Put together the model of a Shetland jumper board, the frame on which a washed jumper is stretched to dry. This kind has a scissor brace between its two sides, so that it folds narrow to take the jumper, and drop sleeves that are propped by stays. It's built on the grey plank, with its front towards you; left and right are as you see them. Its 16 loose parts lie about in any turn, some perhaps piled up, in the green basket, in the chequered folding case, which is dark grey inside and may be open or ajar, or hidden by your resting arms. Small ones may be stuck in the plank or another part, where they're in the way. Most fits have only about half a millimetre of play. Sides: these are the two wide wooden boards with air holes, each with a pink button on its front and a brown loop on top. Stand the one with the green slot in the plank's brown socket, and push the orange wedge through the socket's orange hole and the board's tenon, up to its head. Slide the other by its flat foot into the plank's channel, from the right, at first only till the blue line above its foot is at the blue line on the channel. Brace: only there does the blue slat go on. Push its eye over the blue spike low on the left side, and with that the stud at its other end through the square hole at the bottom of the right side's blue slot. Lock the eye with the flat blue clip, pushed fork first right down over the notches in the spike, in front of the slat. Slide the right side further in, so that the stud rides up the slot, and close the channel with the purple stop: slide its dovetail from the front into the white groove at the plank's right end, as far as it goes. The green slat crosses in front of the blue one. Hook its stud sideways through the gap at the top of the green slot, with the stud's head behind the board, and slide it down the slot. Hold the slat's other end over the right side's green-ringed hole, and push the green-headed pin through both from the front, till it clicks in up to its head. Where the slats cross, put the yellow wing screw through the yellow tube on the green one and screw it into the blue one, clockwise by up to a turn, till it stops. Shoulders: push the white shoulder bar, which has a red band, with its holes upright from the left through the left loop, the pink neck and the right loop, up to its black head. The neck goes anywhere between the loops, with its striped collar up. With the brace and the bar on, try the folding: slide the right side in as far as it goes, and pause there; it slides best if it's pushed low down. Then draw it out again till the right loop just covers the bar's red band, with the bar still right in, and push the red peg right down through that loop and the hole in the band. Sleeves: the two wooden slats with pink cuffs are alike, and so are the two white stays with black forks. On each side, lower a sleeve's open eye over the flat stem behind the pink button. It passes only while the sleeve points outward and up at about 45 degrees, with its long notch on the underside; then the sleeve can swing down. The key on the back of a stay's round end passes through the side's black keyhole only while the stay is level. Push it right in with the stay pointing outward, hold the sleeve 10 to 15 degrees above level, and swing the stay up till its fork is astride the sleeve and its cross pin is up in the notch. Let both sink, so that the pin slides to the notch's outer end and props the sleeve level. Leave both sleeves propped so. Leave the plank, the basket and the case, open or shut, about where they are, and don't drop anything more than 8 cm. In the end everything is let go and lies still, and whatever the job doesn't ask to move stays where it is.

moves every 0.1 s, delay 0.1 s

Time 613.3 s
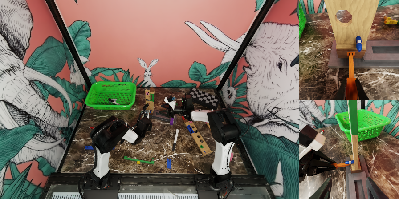C550 R519690387409530528532512594055 L497712378518550585598501478013

L499502499
L499502499
L499502499
L499502499
L499502499
L499503499
L500503500
L500503500
L500504500499500499490
L499505500
L499505500
L499505500
L500505500
L501505499
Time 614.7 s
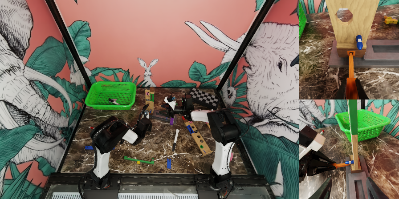C550 R519690387409530528532512594056 L497712377518550585598502478013

L501505499
L501506499
L500506499
L501506499
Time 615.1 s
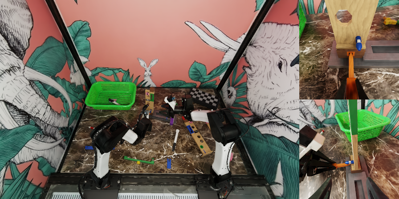C550 R519690387409530528532512594056 L497712377519549585597501478013

L500504499
L500502499
hold
hold
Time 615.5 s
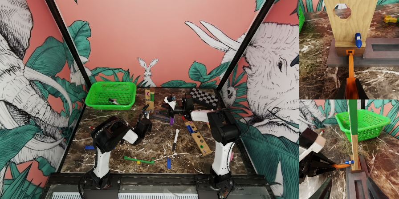C550 R519690387409530528532512594056 L497713377519550584597501477013

L499500501
L498499502500499501490
L498499502
L498498503
L499498504
L499499505
L499499505
L500498506
L500498508
L501497509
L501497509
L500498507
L500498506
L500498505
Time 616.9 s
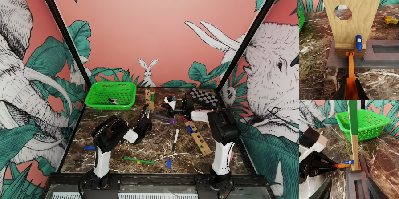C550 R519690387409530528532512594056 L497713378519550585598501478013

L500498505
L500498504
L500499502
hold
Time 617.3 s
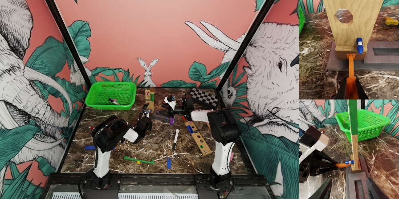C550 R519690387409530528532512594056 L497713379518550585598501479013

hold
hold
hold
hold
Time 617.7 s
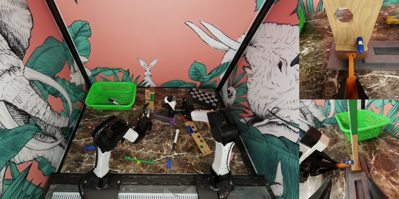C550 R519690387409530528532512594056 L497713379518550584598501478013

L501499503
L502499506
L502499508
L501500509
L501500506
L501501503
